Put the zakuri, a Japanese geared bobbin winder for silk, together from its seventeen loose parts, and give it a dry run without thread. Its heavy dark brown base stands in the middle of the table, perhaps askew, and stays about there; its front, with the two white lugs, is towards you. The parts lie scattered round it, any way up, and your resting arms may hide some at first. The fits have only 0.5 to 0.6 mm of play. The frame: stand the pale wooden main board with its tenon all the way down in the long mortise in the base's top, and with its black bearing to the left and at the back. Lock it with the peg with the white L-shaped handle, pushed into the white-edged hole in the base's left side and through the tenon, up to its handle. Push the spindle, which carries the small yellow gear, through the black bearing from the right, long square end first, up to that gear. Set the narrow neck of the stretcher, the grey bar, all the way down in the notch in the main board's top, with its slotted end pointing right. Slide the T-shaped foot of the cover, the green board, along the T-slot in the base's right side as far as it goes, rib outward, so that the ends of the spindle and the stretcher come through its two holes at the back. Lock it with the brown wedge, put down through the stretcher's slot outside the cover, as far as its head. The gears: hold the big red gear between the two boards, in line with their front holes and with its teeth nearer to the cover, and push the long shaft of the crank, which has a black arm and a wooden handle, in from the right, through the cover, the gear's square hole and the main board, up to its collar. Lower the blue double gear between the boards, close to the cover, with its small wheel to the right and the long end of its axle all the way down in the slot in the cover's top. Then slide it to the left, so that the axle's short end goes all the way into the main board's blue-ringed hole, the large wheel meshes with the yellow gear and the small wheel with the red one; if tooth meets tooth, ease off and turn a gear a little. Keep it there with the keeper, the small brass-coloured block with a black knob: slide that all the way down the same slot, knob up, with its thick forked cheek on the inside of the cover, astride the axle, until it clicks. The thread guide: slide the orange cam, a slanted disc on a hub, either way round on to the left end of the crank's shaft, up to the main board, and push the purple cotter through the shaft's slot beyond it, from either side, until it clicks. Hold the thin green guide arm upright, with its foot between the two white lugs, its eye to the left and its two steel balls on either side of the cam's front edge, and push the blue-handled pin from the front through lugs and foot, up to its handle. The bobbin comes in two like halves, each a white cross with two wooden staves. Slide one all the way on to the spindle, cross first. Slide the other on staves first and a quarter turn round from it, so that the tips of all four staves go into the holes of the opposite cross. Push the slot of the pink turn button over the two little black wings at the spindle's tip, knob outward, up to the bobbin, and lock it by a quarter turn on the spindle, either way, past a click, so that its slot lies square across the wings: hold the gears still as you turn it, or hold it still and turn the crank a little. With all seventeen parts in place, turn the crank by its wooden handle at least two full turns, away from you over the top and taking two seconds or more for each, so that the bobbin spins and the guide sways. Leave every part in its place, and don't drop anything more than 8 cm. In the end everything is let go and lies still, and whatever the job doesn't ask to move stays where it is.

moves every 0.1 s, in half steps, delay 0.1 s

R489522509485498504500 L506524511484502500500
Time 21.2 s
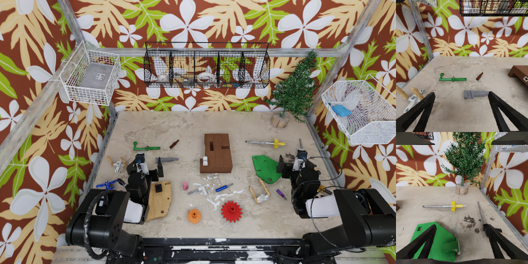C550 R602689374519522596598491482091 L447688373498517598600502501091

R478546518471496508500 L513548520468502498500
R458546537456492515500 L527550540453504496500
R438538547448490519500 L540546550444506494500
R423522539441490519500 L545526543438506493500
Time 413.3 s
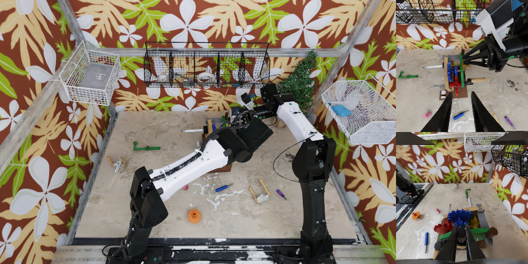C550 R533658399405532498499504600014 L531648374503558582600500496030

R472476487513490510490
R472476487513490510490
R470476488513490510490
R472476487513490510490
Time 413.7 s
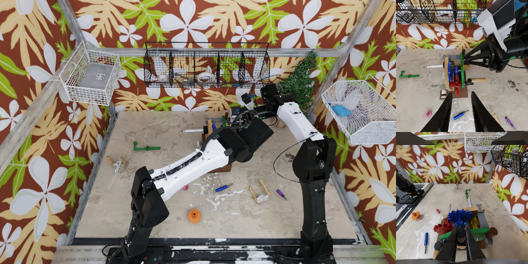C550 R533658398405532498499503600014 L531648374502558582600501497030

R472476487513490510490
R472476487513490510490
R472476487512490508490
R470476488512490508490
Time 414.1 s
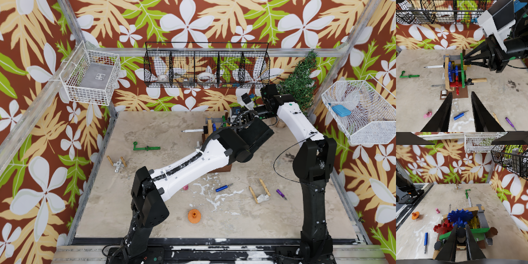C550 R533658398405531498499503600014 L531648374501557582600501497030

R487476490512490508490
R502476493512490508490
R504462492510490510490
R505450491510490510490
R501442489509492511490
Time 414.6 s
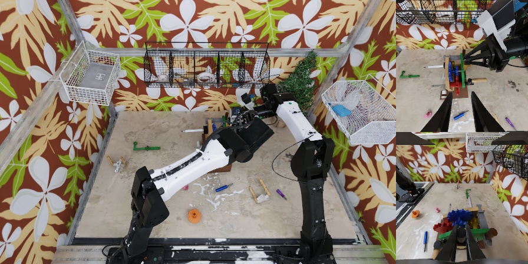C550 R533657399405532496497501600014 L531648374501557582600501498030

R497440487507494512490
R487452484503496510490
R476460486504496512490
R473464486504496512490
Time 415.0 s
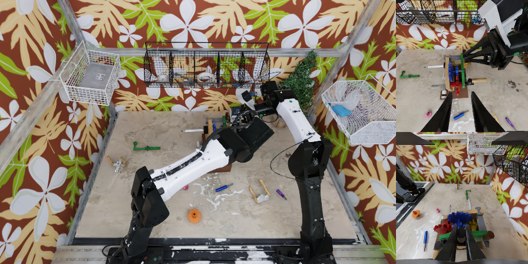C550 R533655399405532496495501600014 L531648374501557582600501498030

R474460487509496511490
R484460487512498508490
R491468489512498508490
R497472490511498507490
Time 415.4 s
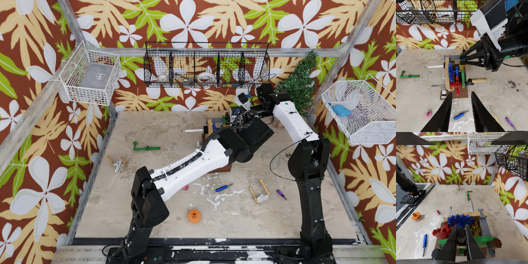C550 R530657398405530494495502600014 L531648374501557582600501498030

R497478493508498507490
R497478493508498507490
R495478491507498505490
R497476493505498503490
